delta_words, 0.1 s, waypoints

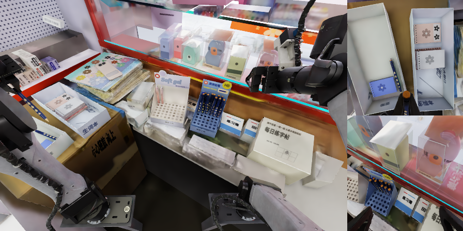R 270 258 365, -1 58 82, 100 0 2, 93. L -480 292 353, -24 94 23, 60 -4 80, 9. Camera 454, 1 76 65, 100 -1 0

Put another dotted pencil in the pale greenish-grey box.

R right 0 open 1 L left 38 down 68 near 26 tipnear 7 ccw 10 tipright 14 close 7
